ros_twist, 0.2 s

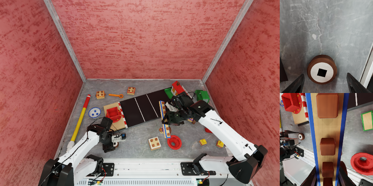R 207 -101 212, 11 49 -86, 14 -87 -48, 31. L 138 221 33, 3 -24 -97, -98 -20 2, 71. Camera -119 58 886, 63 -1 -78, -1 -100 1

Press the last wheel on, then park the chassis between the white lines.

right_twist: {linear: {x: 0.000, y: 0.000, z: 0.000}, angular: {x: 0.00, y: 0.00, z: 0.00}}
right_gripper: {position: 0.000}
left_twist: {linear: {x: 0.002, y: -0.007, z: -0.027}, angular: {x: 0.00, y: 0.00, z: 0.00}}
left_gripper: {position: 0.071}
